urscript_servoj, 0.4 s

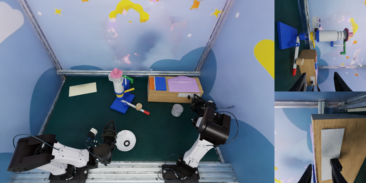R joints -29 106 38 57 -28 85, 434 -467 133, 99 -3 -17, -17 2 -99, 35. L joints -80 83 19 60 -76 -93, 205 73 192, 100 -7 -1, 1 -2 100, 48. Camera -131 -47 880, 63 -2 -77, -1 -100 2
servoj([-0.5074, 1.8566, 0.6585, 1.0006, -0.4946, 1.4769]) # right
rq_move(160) # right
servoj([-1.4023, 1.4455, 0.3294, 1.0474, -1.3308, -1.6285]) # left
rq_move(125) # left

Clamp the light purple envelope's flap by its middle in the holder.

servoj([-0.5268, 1.7343, 0.7402, 0.6472, -0.4808, 1.3930]) # right
rq_move(100) # right
rq_move(124) # left
